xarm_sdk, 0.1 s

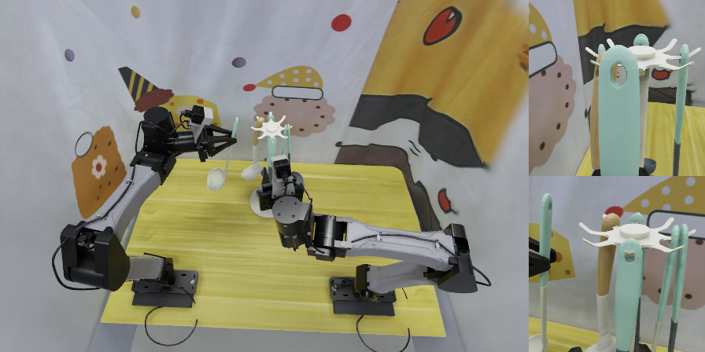R 205 -12 371, 96 26 -9, 26 -97 1, 33. L 309 101 368, 21 -98 -5, -98 -21 -3, 19. Camera -165 0 926, 54 1 -84, 4 -100 1
right.set_servo_cartesian([205.1, -12.4, 371.1, 171.6, -84.7, 23.5])
right.set_gripper_position(307)
left.set_servo_cartesian([308.8, 101.4, 368.4, -151.1, -86.8, -106.6])
left.set_gripper_position(176)

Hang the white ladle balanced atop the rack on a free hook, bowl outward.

right.set_servo_cartesian([204.3, -14.3, 374.2, 173.6, -85.1, 22.0])
right.set_gripper_position(311)
left.set_servo_cartesian([308.8, 101.4, 368.7, -151.8, -86.8, -105.9])
left.set_gripper_position(64)
